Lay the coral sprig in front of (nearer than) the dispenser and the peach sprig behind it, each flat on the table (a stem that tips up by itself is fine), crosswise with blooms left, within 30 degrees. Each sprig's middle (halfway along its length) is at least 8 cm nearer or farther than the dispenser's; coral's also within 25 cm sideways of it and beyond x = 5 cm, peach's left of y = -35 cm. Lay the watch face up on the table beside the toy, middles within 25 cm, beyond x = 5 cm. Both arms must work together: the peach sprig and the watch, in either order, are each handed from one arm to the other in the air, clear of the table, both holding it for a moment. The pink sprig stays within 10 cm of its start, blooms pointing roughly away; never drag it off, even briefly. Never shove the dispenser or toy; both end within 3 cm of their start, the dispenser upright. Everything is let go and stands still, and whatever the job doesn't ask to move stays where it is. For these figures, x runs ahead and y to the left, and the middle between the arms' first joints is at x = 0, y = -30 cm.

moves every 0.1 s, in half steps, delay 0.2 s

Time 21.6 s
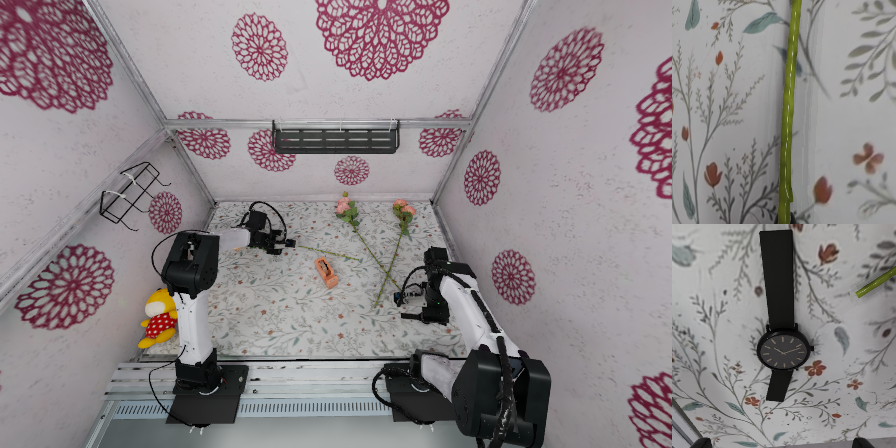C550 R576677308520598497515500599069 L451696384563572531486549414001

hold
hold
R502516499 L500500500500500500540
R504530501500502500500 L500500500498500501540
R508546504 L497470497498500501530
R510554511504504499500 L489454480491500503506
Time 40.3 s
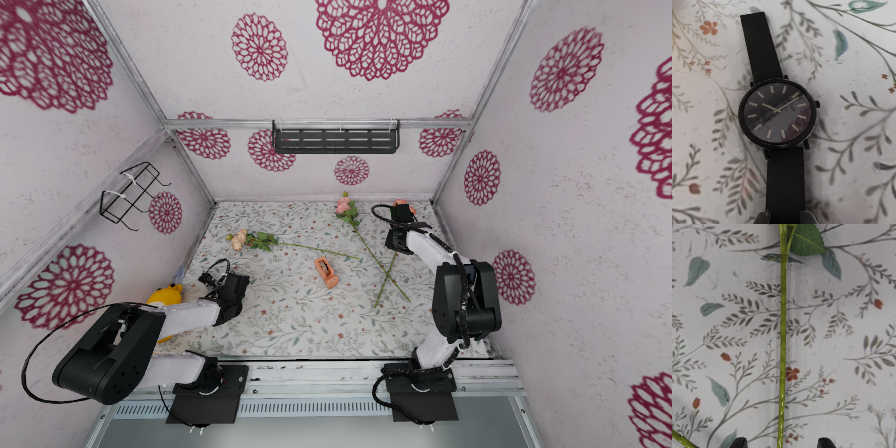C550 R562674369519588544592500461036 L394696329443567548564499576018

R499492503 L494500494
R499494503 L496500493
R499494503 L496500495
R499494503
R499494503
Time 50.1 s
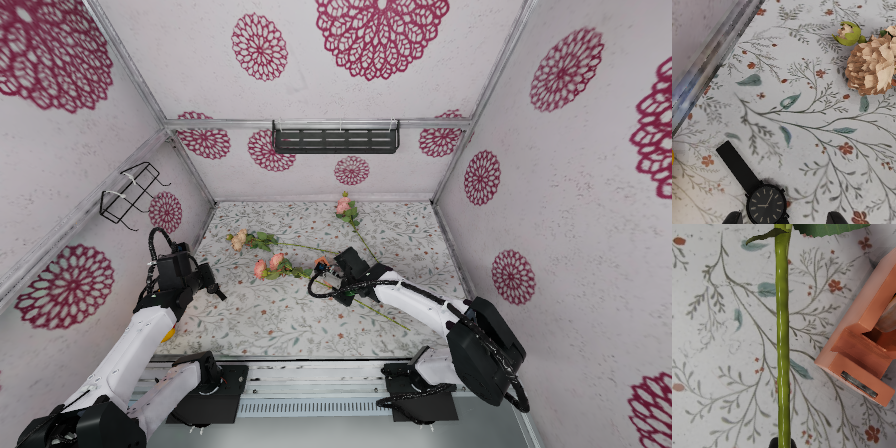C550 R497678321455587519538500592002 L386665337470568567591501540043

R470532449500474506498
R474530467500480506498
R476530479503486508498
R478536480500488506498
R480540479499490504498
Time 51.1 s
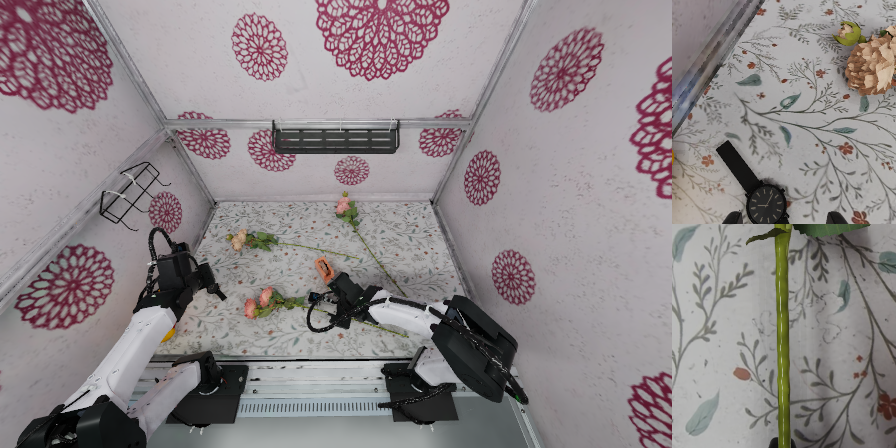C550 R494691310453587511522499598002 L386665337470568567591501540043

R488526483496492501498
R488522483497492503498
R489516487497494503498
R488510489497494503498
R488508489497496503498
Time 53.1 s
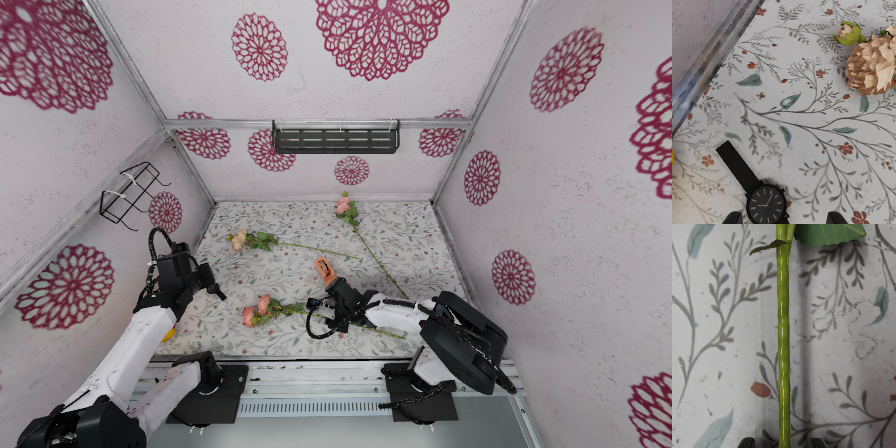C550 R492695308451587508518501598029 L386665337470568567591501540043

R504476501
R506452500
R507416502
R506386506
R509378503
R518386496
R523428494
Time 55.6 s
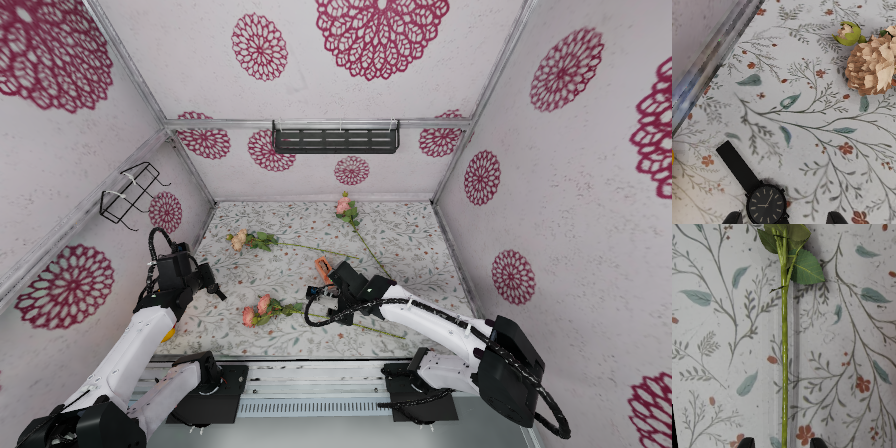C550 R494672307452587508518501598029 L386665337470568567591501540043

hold
hold
hold
hold
hold
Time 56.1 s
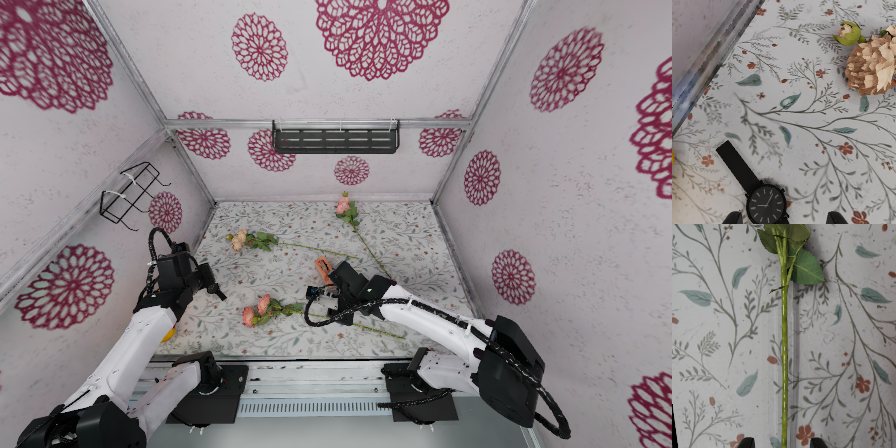C550 R494672307452587508518501598029 L386665337470568567591501540043

hold
hold
hold
hold
hold
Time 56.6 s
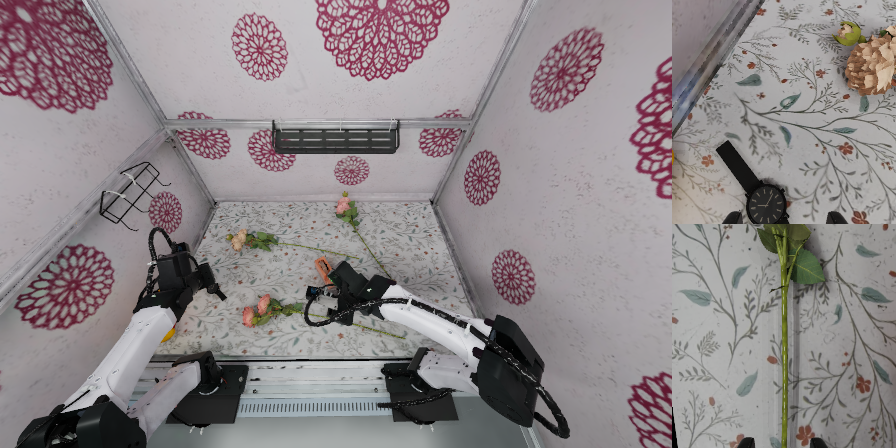C550 R494672307452587508518501598029 L386665337470568567591501540043

done
